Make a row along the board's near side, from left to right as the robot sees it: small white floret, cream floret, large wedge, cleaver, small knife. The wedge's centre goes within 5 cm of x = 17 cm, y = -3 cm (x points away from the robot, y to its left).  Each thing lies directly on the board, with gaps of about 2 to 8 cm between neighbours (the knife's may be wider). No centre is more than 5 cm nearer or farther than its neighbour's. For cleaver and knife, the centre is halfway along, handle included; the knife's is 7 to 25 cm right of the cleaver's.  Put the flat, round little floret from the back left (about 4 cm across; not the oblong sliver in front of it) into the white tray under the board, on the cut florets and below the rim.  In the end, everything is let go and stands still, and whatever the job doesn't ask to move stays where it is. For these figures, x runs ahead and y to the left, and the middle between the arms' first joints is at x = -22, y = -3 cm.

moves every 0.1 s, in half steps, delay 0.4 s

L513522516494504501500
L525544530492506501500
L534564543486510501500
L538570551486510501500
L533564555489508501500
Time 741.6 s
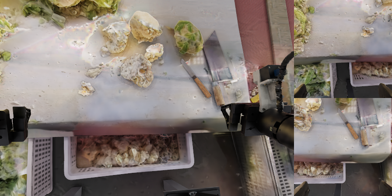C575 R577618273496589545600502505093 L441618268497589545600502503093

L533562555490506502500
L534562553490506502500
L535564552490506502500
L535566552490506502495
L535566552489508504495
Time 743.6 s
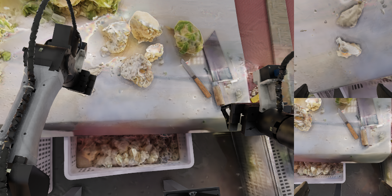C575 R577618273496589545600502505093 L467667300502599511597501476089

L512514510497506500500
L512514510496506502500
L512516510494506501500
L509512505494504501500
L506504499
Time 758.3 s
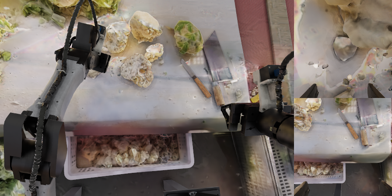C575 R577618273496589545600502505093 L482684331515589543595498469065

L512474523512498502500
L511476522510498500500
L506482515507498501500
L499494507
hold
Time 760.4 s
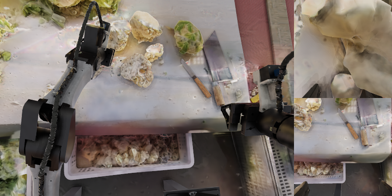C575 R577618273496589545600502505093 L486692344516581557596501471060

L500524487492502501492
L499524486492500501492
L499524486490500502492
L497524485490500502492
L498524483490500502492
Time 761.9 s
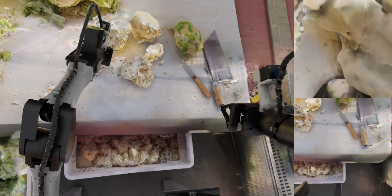C575 R577618273496589545600502505093 L487692345517578560596501471040

L487474474494500501500
L488474477494500501500
L489474478
L491474485
L494474495
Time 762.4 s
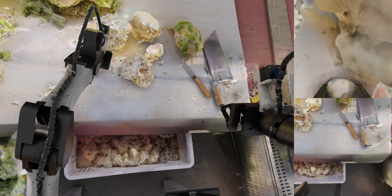C575 R577618273496589545600502505093 L486692341516580557596501471040

L495476506
L499476514507500498500
L499476517510500498500
L501476518510500498500
L501476518511500499500
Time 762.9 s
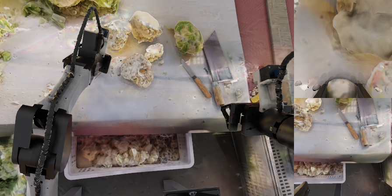C575 R577618273496589545600502505093 L485692335515584551596500471040

L503476518511500499500
L505478517510500498500
L506482515508502499500
L506488512506500499500
L504494508
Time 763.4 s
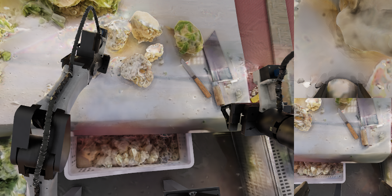C575 R577618273496589545600502505093 L484691335515585551596500471040

L504494508
L503496505
L503496505
L502496504
L502498504
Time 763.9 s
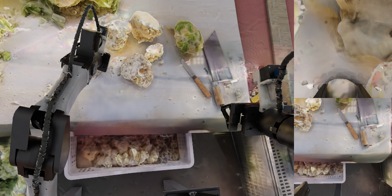C575 R577618273496589545600502505093 L484689336516583553596500471040

hold
hold
hold
L498504499
hold
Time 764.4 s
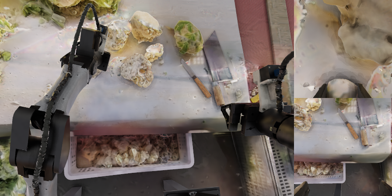C575 R577618273496589545600502505093 L484688337516582554596500471040

L498504499
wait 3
L508498471497510503500
L519494441496520505500
L517494441495520506500
L528488430495526506500
L536488424496530505500
L538500399492534507500
L532502423493528505500
L531500427493528505500
L530500421493530505500
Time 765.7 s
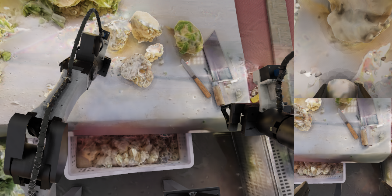C575 R577618273496589545600502505093 L485687330517584552593503464040

L532504400489534507500
L530502419491528505500
L531502417491530505500
L527508409488532506500
L528512389485534509500
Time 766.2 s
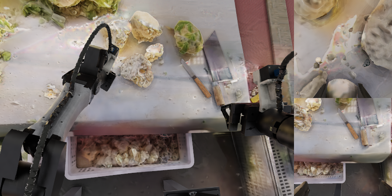C575 R577618273496589545600502505093 L490686316522586546586506449040

L523512411488528506500
L525510409488528506500
L523512405487530507500
L527512388484534507500
L521510407485528506500
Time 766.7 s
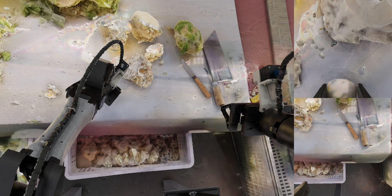C575 R577618273496589545600502505093 L496684302525588540576508435040

L520510405485528506500
L518514401485528509500
L522516384481532511500
L515516405482526509500
L511514406485526509500
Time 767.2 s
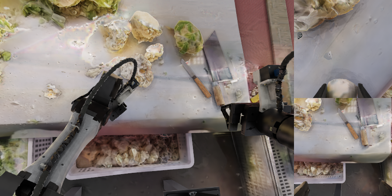C575 R577618273496589545600502505093 L501682289528590534564509424040

L511516401484528510500
L515516383483532512500
L511514404484526510500
L507516405484526510500
L505518401483526512500
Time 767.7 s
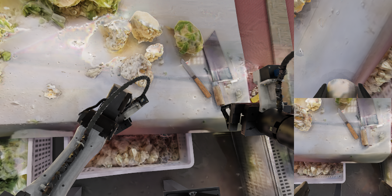C575 R577618273496589545600502505093 L506681276529592527551508414040

L508518385482530513500
L503516404484524513500
L499518406484524513500
L498524403485526516500
L501526390483530517500
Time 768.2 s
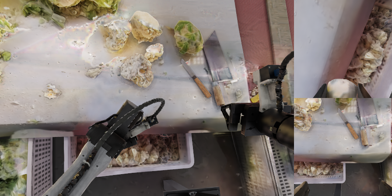C575 R577618273496589545600502505093 L512680262530594518535507407040

L494554413485524516500
L478580444487512513500
L471604469490504510500
L478588480491502508500
L484586487493502505500
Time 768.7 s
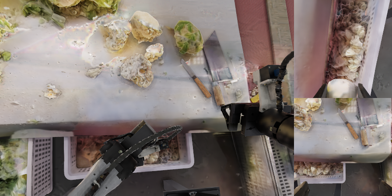C575 R577618273496589545600502505093 L518681246529595509518504402040

L491586492
L488604490
L483586486495502503500
L483582489
L488580493
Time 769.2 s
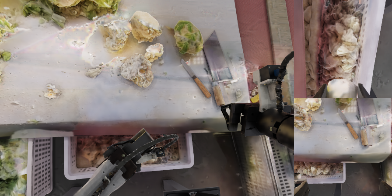C575 R577618273496589545600502505093 L516694242525597505514502401040

L485582490
L480578484495502503500
L483566486
L484548487
L480546484495502503500
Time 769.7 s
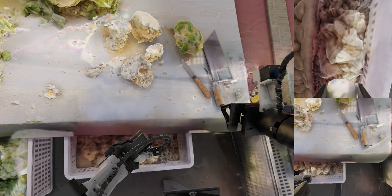C575 R577618273496589545600502505093 L516709242525597506514502401040

L477546481493500505500
L472550477492500507500
L469542475491500508500
L470538476491500508500
L472536477491500508500
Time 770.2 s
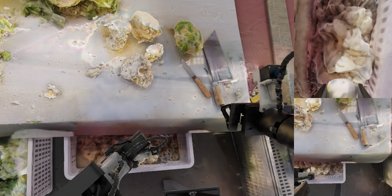C575 R577618273496589545600502505093 L517717243527596507514503401040

L470540476491500508500
L470540476491500508500
L472538477492500507500
L472534477491500508500
L470528476491500508500
